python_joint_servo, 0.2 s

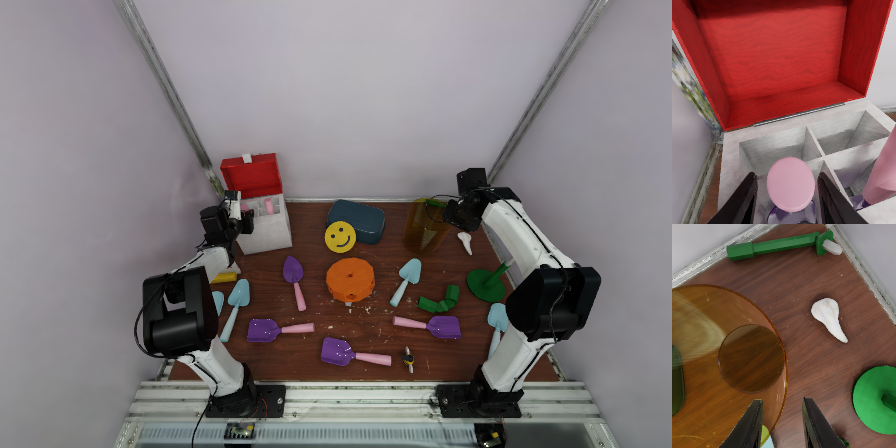R joints 1 108 103 -56 13 30, 469 -329 191, 45 -21 -87, -51 -86 -6, 27. L joints 14 103 63 21 16 9, 526 388 180, 95 -5 -32, -6 -100 -4, 48. Camera -49 63 800, 64 1 -77, 0 -100 -1
right.servo_j([0.025, 1.889, 1.794, -0.969, 0.225, 0.516])
right.gripper.move(0.027)
left.servo_j([0.250, 1.805, 1.100, 0.369, 0.274, 0.153])
left.gripper.move(0.048)

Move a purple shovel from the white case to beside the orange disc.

left.servo_j([0.244, 1.806, 1.113, 0.358, 0.260, 0.140])
